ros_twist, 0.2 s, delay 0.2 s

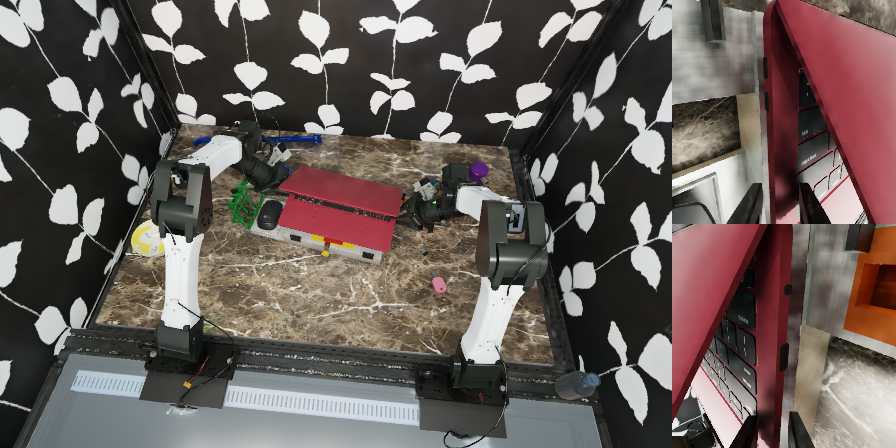R 400 -152 65, 14 76 -64, -11 -63 -77, 19. L 456 142 71, 4 -69 -72, -12 -72 68, 22. Camera -175 -28 909, 54 4 -84, 9 -100 2

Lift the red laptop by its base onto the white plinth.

right_twist: {linear: {x: 0.008, y: -0.001, z: -0.007}, angular: {x: 0.00, y: 0.00, z: 0.00}}
right_gripper: {position: 0.013}
left_twist: {linear: {x: 0.010, y: -0.001, z: -0.008}, angular: {x: 0.00, y: 0.00, z: -0.01}}
left_gripper: {position: 0.015}
